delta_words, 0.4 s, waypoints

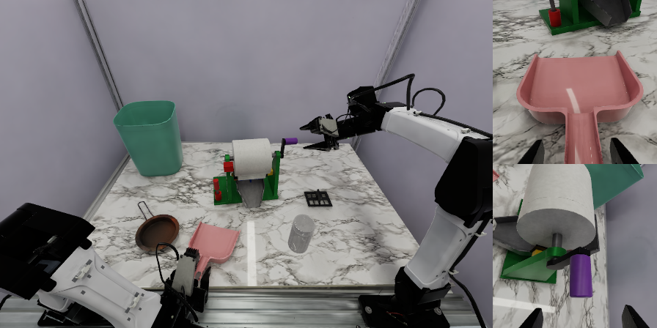R 200 375 588, -83 48 28, -10 -62 78, 60. L -123 602 266, 21 38 90, 97 2 -24, 50. Camera 636, 1 64 77, 100 -1 0

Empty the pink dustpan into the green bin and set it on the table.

R right 0 tipaway 0 open 1 L right 5 up 6 away 1 tipaway 1 tipright 1 open 1
